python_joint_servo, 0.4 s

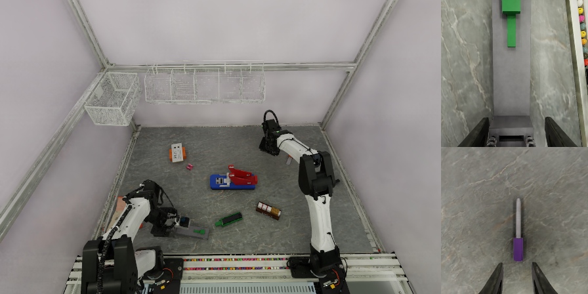R joints 14 134 109 -40 11 37, 544 -199 37, 45 -8 -89, -40 -91 -12, 32. L joints 4 68 33 -61 22 105, 137 250 41, -8 -37 -92, -99 17 2, 59. Camera -118 54 881, 63 0 -78, -1 -100 -1
right.servo_j([0.247, 2.332, 1.900, -0.692, 0.195, 0.652])
right.gripper.move(0.032)
left.servo_j([0.076, 1.186, 0.582, -1.068, 0.386, 1.833])
left.gripper.move(0.059)

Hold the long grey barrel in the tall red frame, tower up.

left.servo_j([0.044, 1.213, 0.534, -0.950, 0.398, 1.789])
left.gripper.move(0.058)
